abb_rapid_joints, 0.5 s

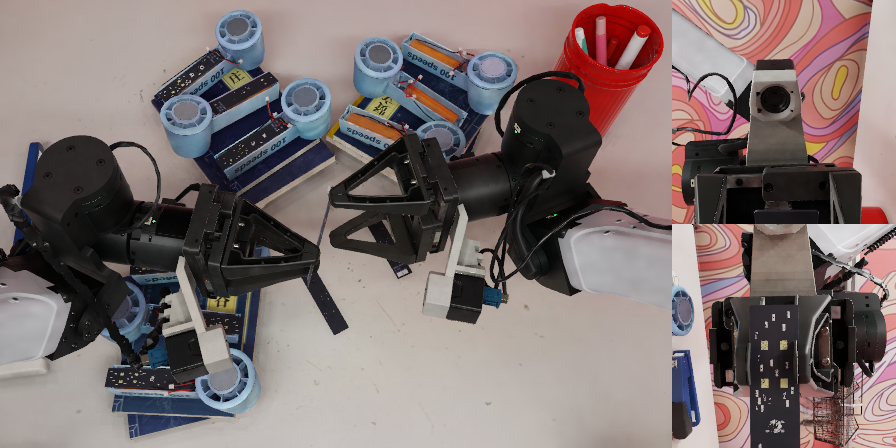R joints 23 97 42 50 -80 -92, 252 -19 207, -23 97 -1, 4 2 100, 73. L joints -27 88 32 54 72 91, 215 17 206, -16 -99 -1, -3 1 -100, 19. Camera -2 -3 711, 44 -2 -90, -2 -100 1
T_ROB_R: MoveAbsJ [23.5,96.6,41.9,50.4,-80.2,-91.8], vmax, fine, tool0;
T_ROB_R: g_MoveTo 72.6;
T_ROB_L: MoveAbsJ [-27.1,88.2,31.9,53.6,72.4,90.9], vmax, fine, tool0;
T_ROB_L: g_MoveTo 18.7;

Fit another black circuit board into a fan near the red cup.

T_ROB_R: MoveAbsJ [24.2,96.4,41.4,53.9,-77.5,-90.3], vmax, fine, tool0;
T_ROB_R: g_MoveTo 73.9;
T_ROB_L: MoveAbsJ [-27.2,87.5,32.1,54.2,72.2,90.4], vmax, fine, tool0;
T_ROB_L: g_MoveTo 0.0;
